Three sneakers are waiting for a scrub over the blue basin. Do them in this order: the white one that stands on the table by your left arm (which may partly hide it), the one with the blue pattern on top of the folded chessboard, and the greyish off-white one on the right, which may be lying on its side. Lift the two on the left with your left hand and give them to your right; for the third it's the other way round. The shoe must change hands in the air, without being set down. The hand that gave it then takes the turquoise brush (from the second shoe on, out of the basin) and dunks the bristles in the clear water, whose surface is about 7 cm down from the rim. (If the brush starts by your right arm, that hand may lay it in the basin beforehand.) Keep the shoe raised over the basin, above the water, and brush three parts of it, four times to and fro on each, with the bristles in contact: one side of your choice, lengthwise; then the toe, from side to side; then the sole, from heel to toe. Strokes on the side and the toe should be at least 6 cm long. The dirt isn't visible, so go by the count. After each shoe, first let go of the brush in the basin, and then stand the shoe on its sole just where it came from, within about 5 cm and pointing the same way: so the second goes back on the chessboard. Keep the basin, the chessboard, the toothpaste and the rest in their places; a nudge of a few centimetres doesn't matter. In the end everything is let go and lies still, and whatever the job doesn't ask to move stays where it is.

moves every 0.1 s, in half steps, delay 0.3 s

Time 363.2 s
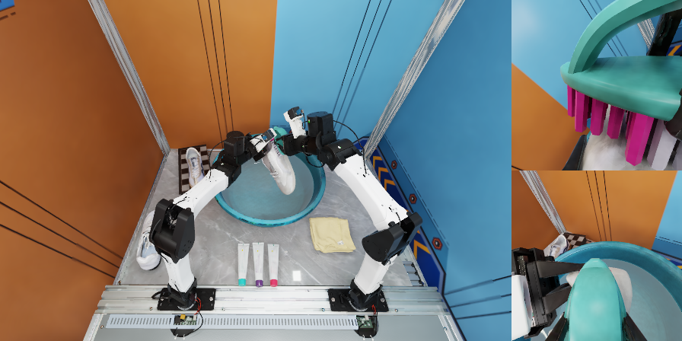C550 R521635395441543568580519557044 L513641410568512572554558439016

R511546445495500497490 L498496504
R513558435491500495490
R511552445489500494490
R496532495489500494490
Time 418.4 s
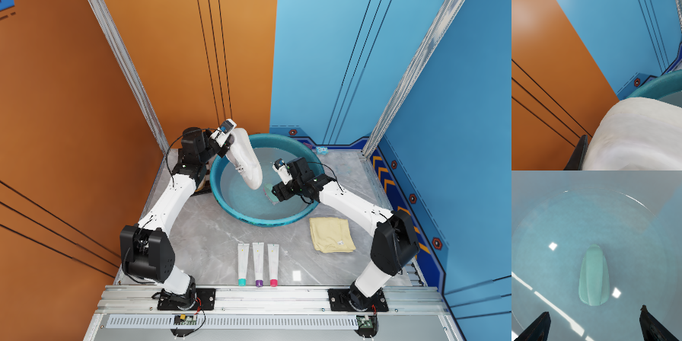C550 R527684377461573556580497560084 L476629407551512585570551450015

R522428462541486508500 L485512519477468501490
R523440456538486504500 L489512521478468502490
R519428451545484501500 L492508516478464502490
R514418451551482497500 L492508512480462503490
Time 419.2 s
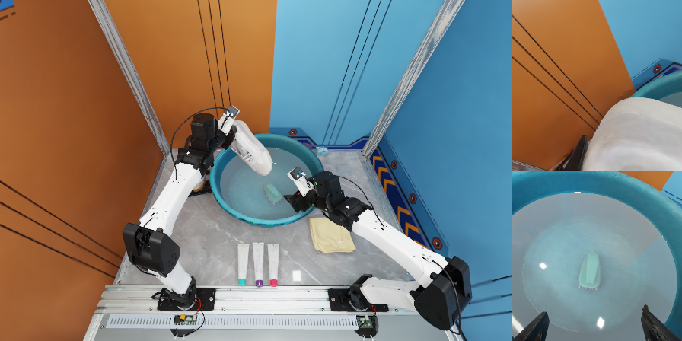C550 R535665363450550571573480566084 L475624411527526593581547463015

R501426458557482482500 L522524491490456502490
R500426473558480480500 L528534481493454501490
R498438483557480478500 L531538475496452503490
R496448498552478477505 L535540467499452502490
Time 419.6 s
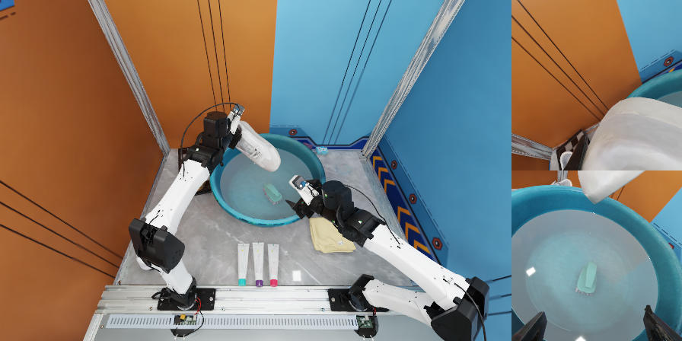C550 R535656357446538575565462566088 L478627410512532594585546473015

R494454503552476477505 L538540461500454500490
R493456510549474480500 L539540455501458498490
R492458512545474483500 L532536456501460498490
R491466509536478487500 L515524467501468498490
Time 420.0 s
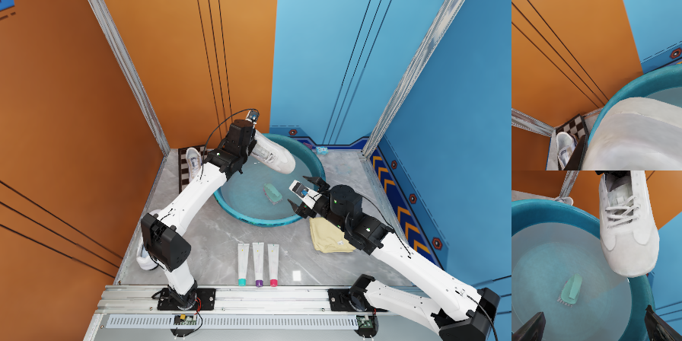C550 R534648356441527577553441561093 L488633404496535593587546486015

R487474507531480489500 L509516469501472498490
R488478505527482491500 L507508470504478497490
R490476506526484493500 L508504471504480497490
R493476505522486496500 L509504473503482499490
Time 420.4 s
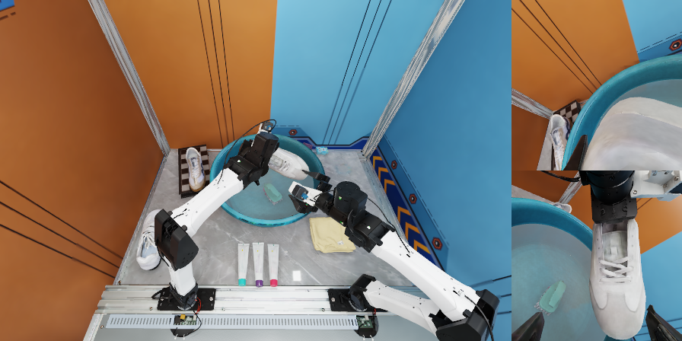C550 R534644358437520575542428555093 L495639398487538592589546494015

R492478503522486498500 L513506475502486501490
R495480502519488498500 L508506480502486501490
R495480502518490500500 L505508482501488503490
R495482502516490499500 L504506484504488502490
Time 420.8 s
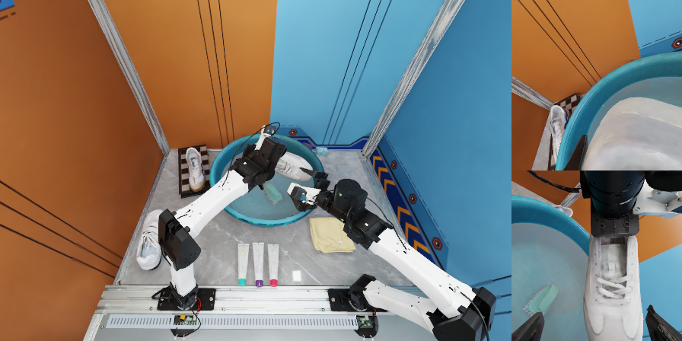C550 R533643360433518572536422552093 L497640394483538591590544499015

R496484500514492498500 L503504486503488504490
R497484501513492500500 L504502488503490504490
R498482499513492500500 L504504488503490504490
R500482500511494501500 L500502491503490504490
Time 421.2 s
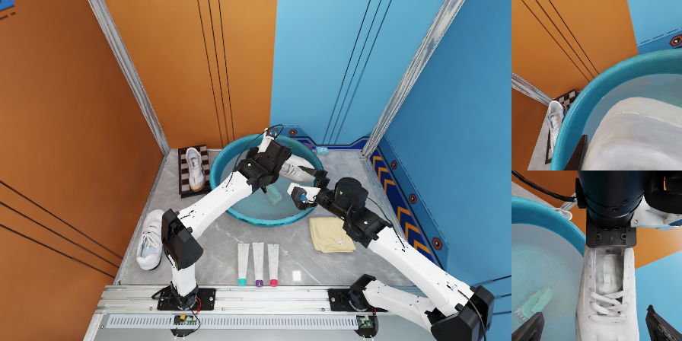C550 R532642361431516571533420550093 L499641391481539590591543500015

R498484499511496501500 L498500495504492505490
R499482497510496503500 L497498496504492505490
R499482497510496503500 L495498497504492505490
R499482497510496503500 L495498497504492505490
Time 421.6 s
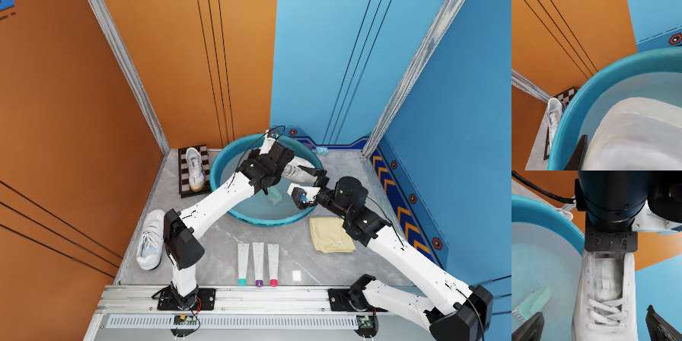C550 R532642361430516570531418549093 L500642390481540589591542501015

R499484497508498502500 L496498498503492506490
R501490498 L496498498503494506490
R502494496 L498500499503496504490
R502498496
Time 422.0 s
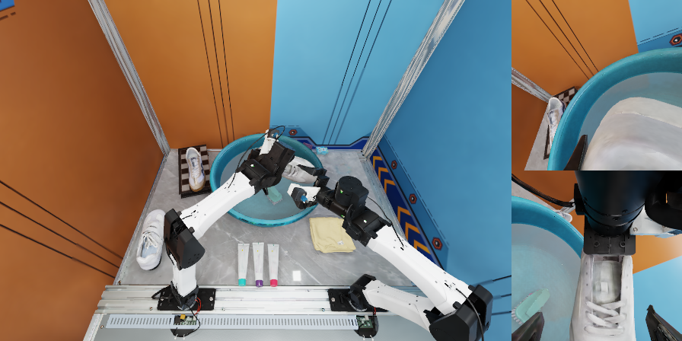C550 R532641361429513569531417547093 L499642390479539590591542503015

hold
hold
hold
R501504498
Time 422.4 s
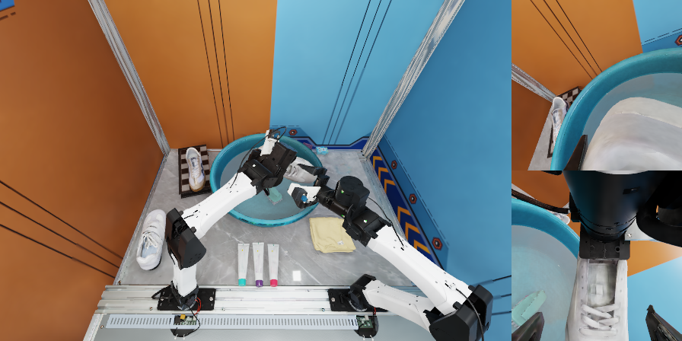C550 R532640361429512569531417546093 L499641390476538590590544505015

R500506500
R500506500
R500508500
R500506500
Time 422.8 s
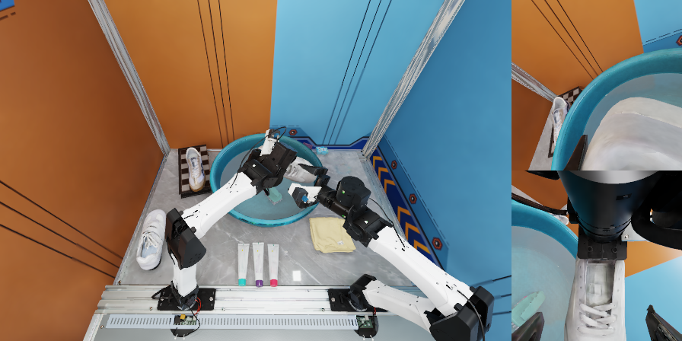C550 R532639361429511570531417545093 L499641390476538590590544505015

R500504500
hold
hold
hold
hold
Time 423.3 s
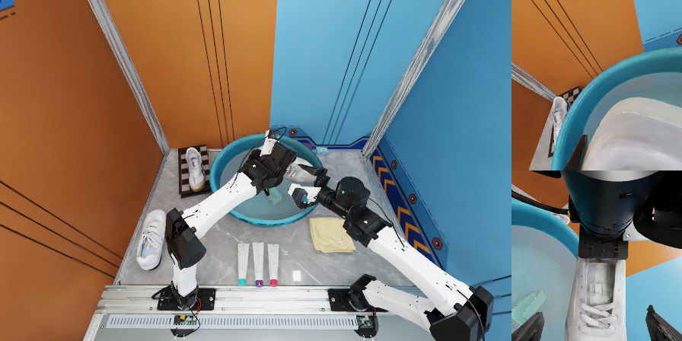C550 R532640361429512569531417546093 L499642390476538589589545505015

hold
hold
R501506516498500504500
R498512530496500507500
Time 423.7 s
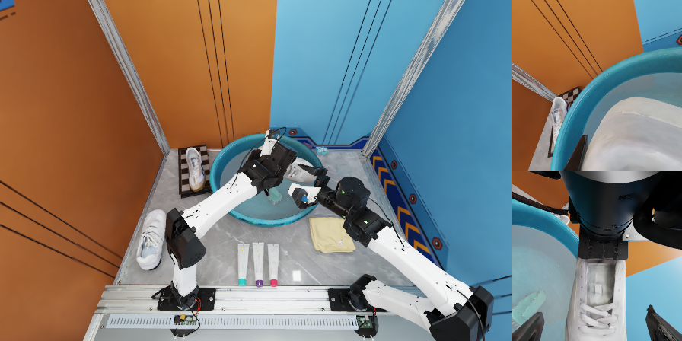C550 R532640361429512570531417546093 L499642390476538590590544505015

R494520546495500509500
R487526556495498509500
R484524557495498509500
R485516551499496511500
R487504538502496510500
R486494531504496509500
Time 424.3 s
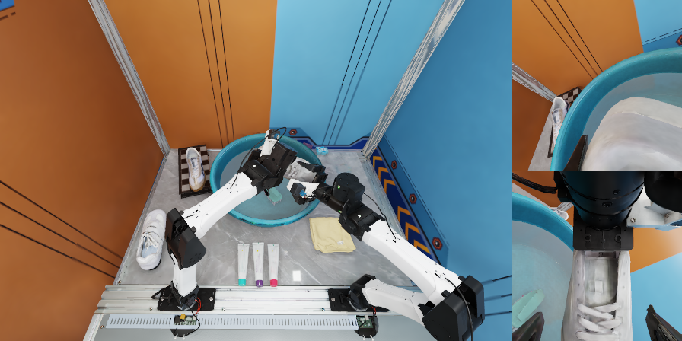C550 R532645369430514570533419548093 L499642390476538590590544505015

R486494527505496507500
R486496527503496506500
R489498526502496505500
R491498522
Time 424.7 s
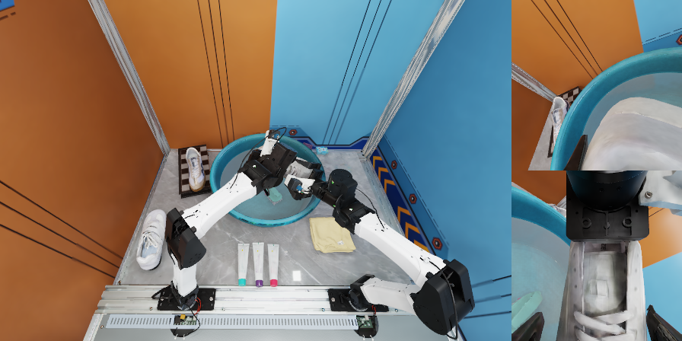C550 R531647374430512570535420548093 L499642390476538589590544505015

R490498520 L501496498
R489500521 L501496498
R489498517 L500496500
R492498516
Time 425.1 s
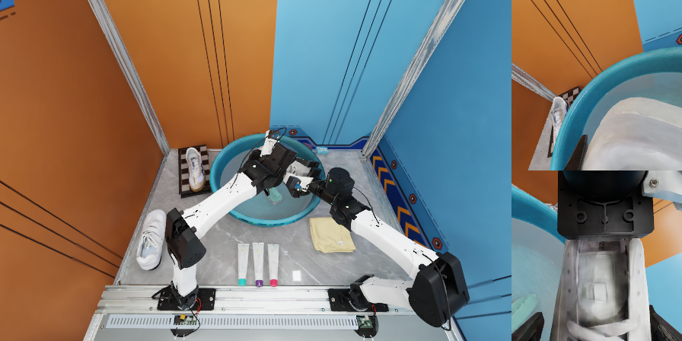C550 R530648377430511570535420548093 L499642390476538589590544505015

R494498512 L504498497
R494498512 L505498498
R494498511 L505498498
R495496509 L505498498
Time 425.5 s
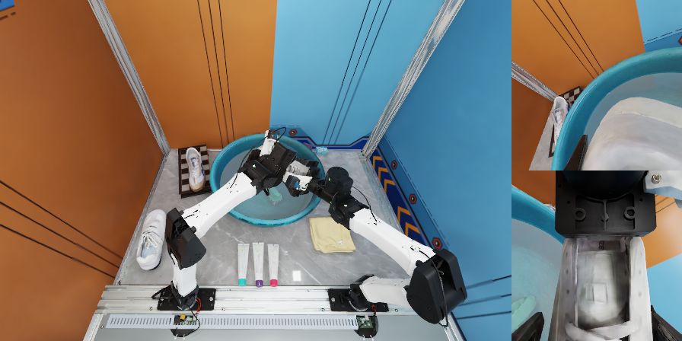C550 R529649377429510570535419548093 L498642391475538589589545506015

R497494505 L505498498
R498494504499500502460 L508498497
R499494502499500502460 L508500497
R497496501499500502460 L507498499
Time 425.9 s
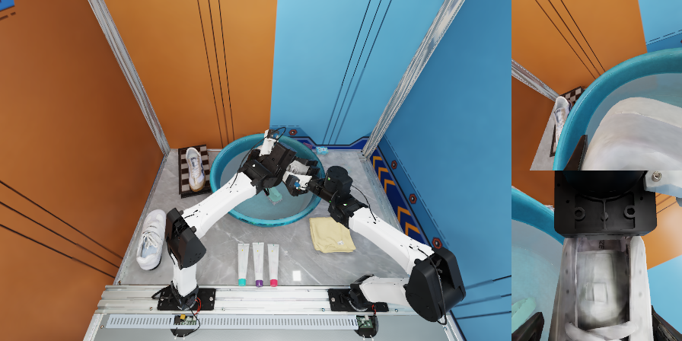C550 R529649378429511569535420548093 L498642391474537589589545507015

R497496501499500502460 L507498499
R497496501499500502460 L507498499
R497496501499500502460 L507498499
R497496501 L507498499
